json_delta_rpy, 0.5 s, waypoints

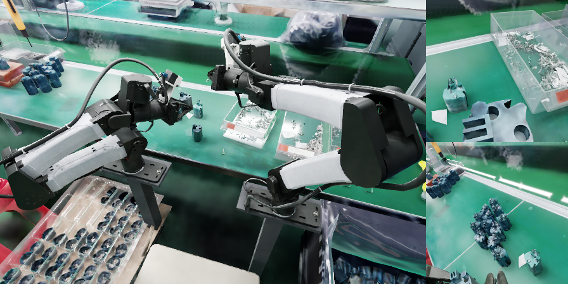R 226 45 247, 53 81 -26, 73 -59 -34, 1. L 183 123 143, 81 -47 -35, -48 -88 6, 31. Camera -394 -160 616, 67 22 -71, 31 -95 0

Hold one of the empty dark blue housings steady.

{"right": {"position": {"x": 10.2, "y": 19.5, "z": 20.3}, "rotation": {"roll": 5.1, "pitch": -9.2, "yaw": 12.3}, "grip": 0.00}, "left": {"position": {"x": 18.8, "y": -0.1, "z": 27.4}, "rotation": {"roll": -2.5, "pitch": -0.3, "yaw": -23.0}, "grip": 0.00}}
